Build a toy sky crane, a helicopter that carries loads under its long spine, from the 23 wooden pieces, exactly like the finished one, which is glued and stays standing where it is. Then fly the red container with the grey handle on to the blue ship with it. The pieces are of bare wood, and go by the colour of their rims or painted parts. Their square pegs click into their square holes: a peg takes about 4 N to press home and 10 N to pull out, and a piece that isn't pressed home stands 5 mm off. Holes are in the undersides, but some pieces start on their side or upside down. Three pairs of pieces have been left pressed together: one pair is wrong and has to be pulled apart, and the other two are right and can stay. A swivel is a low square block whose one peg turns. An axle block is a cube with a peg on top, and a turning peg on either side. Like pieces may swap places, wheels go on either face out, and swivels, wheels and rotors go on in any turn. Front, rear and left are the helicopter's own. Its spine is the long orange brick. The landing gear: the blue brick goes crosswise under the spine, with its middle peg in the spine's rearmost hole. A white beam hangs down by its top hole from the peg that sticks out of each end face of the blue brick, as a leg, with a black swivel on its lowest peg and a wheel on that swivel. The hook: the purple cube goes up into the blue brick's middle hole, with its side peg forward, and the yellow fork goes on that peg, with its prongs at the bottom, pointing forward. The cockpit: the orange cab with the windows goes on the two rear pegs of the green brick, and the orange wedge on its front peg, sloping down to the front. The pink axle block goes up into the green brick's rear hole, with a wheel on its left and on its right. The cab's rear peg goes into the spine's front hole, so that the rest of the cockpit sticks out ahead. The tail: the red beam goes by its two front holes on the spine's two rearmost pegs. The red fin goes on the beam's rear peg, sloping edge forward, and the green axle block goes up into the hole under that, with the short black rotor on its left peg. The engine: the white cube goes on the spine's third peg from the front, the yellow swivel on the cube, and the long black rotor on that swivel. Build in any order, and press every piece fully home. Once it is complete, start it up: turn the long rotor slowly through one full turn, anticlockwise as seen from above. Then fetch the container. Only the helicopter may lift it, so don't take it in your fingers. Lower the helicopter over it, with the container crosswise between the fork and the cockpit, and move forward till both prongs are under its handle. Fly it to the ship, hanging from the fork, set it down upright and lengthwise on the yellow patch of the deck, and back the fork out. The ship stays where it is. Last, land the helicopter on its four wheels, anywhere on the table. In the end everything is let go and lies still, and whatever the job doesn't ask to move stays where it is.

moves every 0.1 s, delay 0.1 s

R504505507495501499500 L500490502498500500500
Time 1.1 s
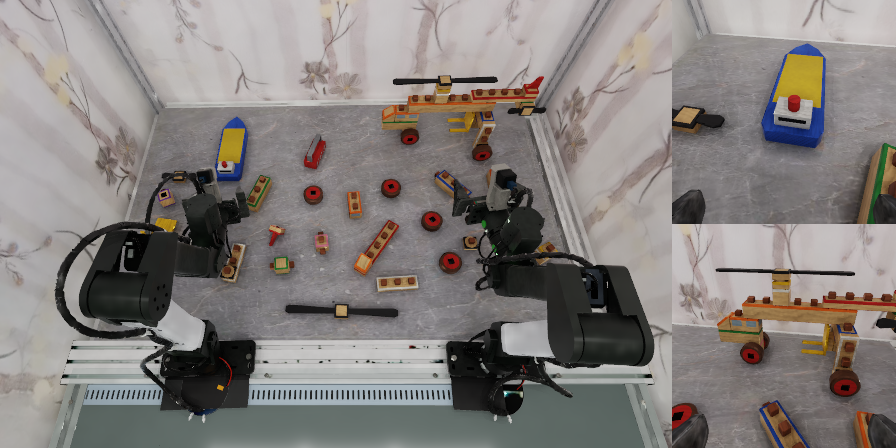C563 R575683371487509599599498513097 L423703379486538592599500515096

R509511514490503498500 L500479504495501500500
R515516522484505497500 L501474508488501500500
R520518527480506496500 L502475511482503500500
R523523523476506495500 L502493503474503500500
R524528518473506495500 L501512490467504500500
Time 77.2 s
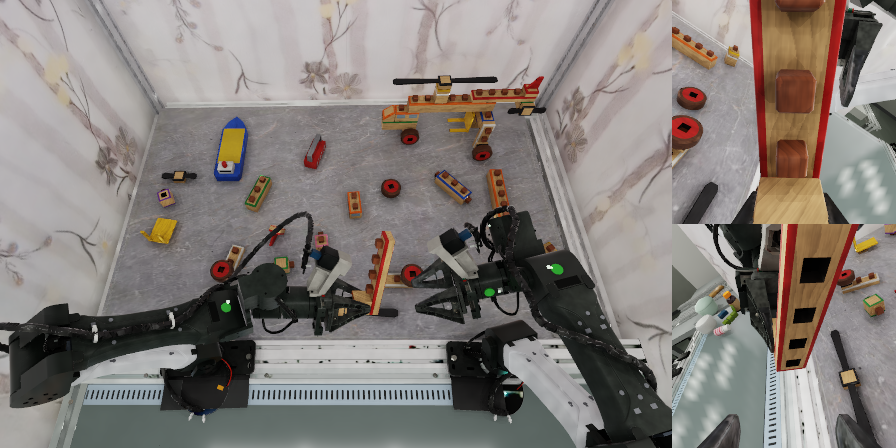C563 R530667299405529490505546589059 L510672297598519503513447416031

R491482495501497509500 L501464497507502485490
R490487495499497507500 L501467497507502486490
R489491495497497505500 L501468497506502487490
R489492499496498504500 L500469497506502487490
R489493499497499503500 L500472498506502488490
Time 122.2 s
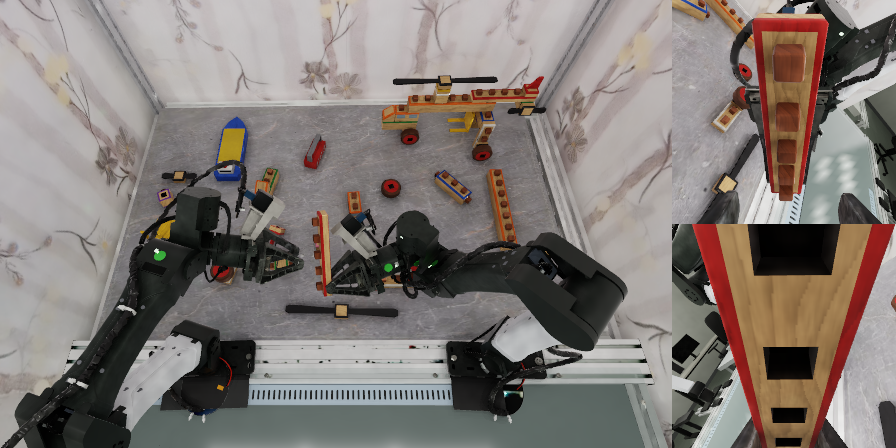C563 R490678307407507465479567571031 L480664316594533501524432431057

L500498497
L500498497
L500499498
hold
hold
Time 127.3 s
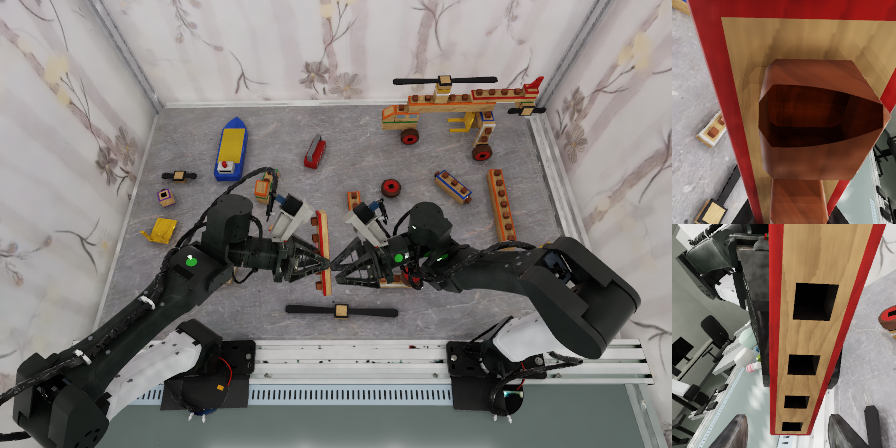C563 R494673312405505468478563574049 L491669317595532501524430433031

R505516492495497495500 L473477531502487501490
R504516493495498495500 L473476528502488501490
R504516502495500494508 L471477523501489501490
R504513511496502494508 L470478519501489500490
R504509518498503494505 L469478517500489500490
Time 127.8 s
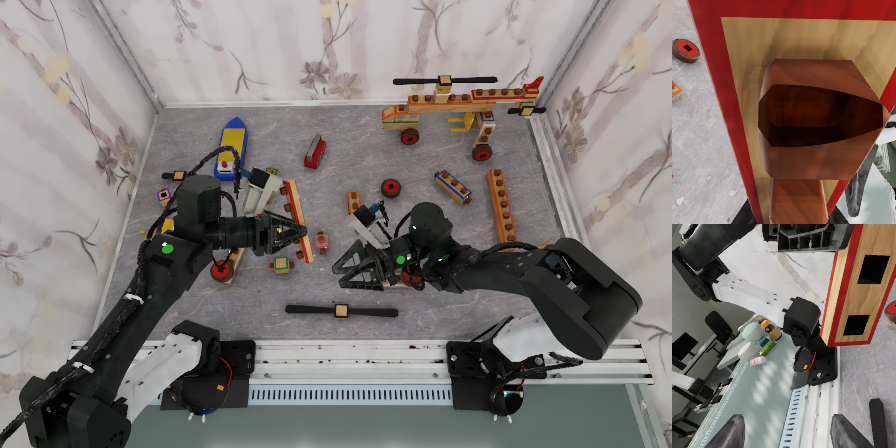C563 R496676311406507466478565572057 L478661333591534525542431441031

R490507525501505493500 L468478514500489500490
R476505529503505493500 L468475512501489500490
R467507532504506491500 L468475510501490500490
R463516531504507488500 L467475506501490500490
R463520529505508486500 L467475503501489499490
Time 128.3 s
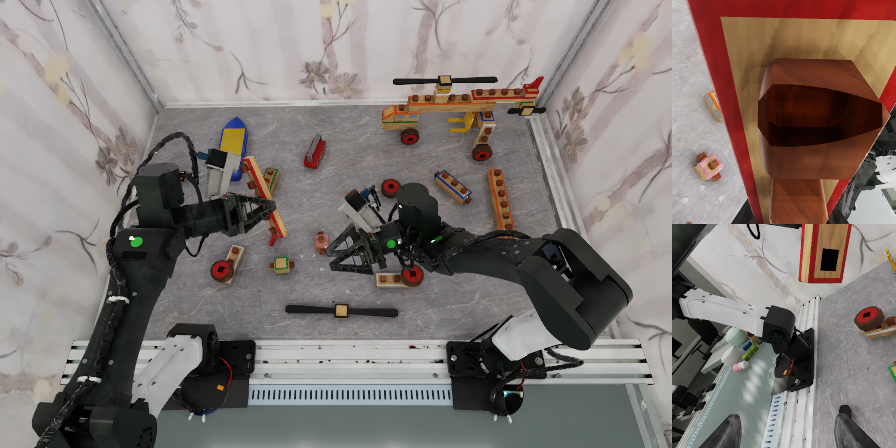C563 R489675322405514472487563576057 L463654341582535545555432451031

R464521528505508485500 L468477501500489499490
R465524527507508483500 L468477498500489499490
R467526525508507482500 L467474496500488499490
R472525521508506482500 L472476495501490499490
R475527517509504481500 L472476491501489498490
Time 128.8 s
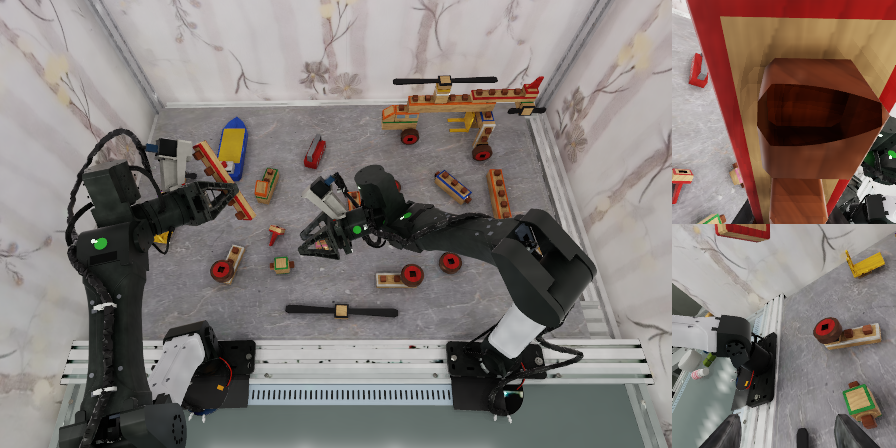C563 R475680331407532480502556583057 L447645344569535563565433465031

R477529515509503480500 L472476489501489498490
R481527512508502482500 L476478489501490498490
R483529510509501481500 L477476487501490498490
R484530509511499479500 L476477485500488497490
R488524506509499483500 L483481487500492497490
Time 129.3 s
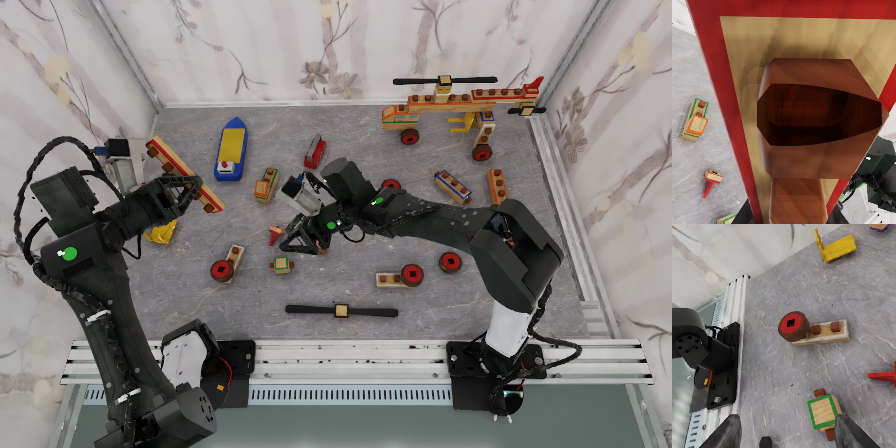C563 R467686336414549486512546588057 L434639343555534576571433478031

R490524504510498482500 L491484487501495498490
R493526502510497480500 L495486487501496497490
R491527502512495478500 L498488490501498497490
R493528499513493476500 L501490493
R499529496513492475500 L507493496502504498490
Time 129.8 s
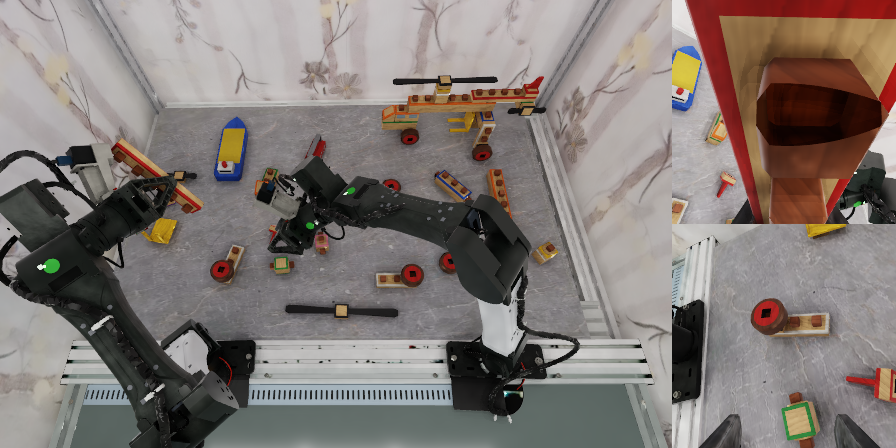C563 R460691337428569490514528595057 L427634339544534583573432489031

R503528496512491475500 L507493497502504499490
R508527495512490475500 L506493497502504499490
R510526495512489475500 L506493497502504499490
R513524493511488475500 L505494498502503499490
R515523492511488475500 L503496499
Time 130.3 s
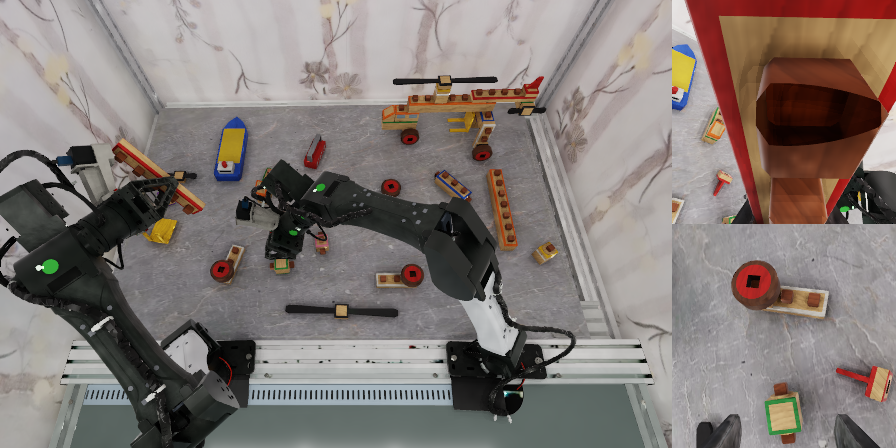C563 R458696336446584494507511599057 L428633338546533582572432486031

R517521491510487475500 L500499500
R519520491510487475500 L500499501
R516520493507491480500
R515521494504494485500
R512521496502497489500
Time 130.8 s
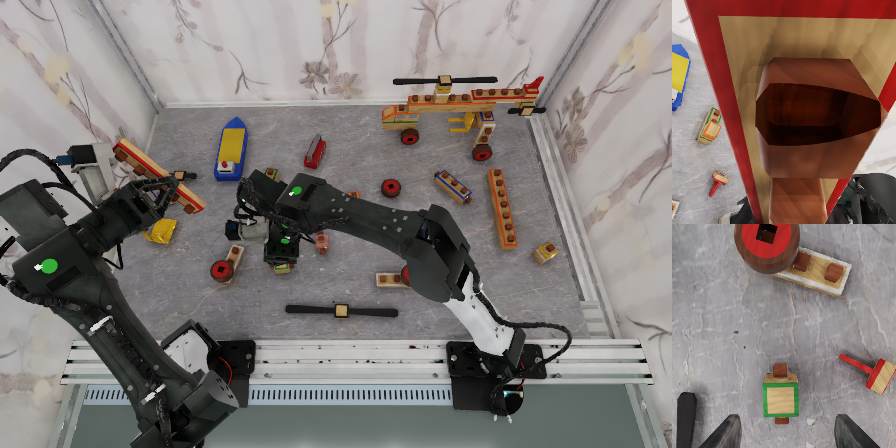C563 R460699334466594499493499600057 L429632338548532582572432485031

R507520498501498492500
R505522497500499493500
R504522496500499493500
R504519496499499494500
R503516496499499494500
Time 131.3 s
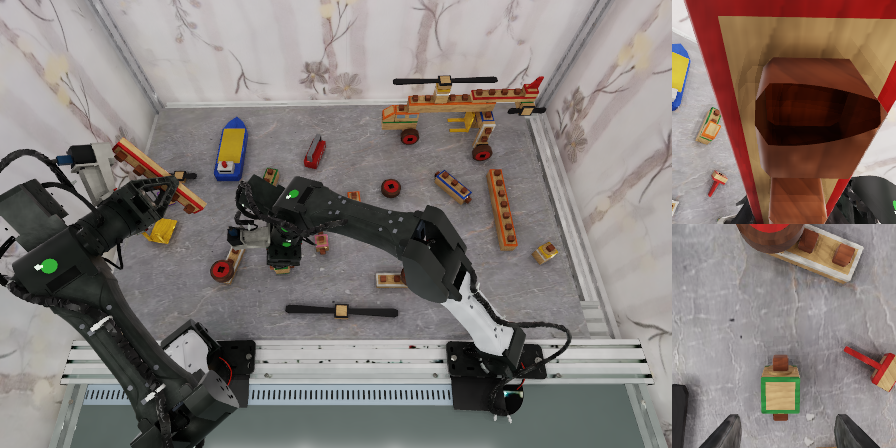C563 R461702334470595500491497600057 L429632338548531582571431485031

R503514496499500495500
R503513497499500495500
R503511497499500496500
R503509497499500496500
R502505498
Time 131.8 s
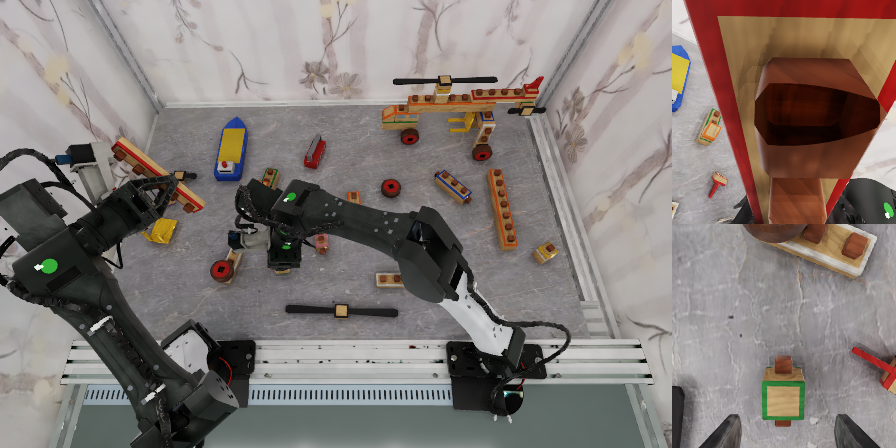C563 R462705333473596499490498600057 L428632338548531582571432485031

hold
hold
hold
hold
hold
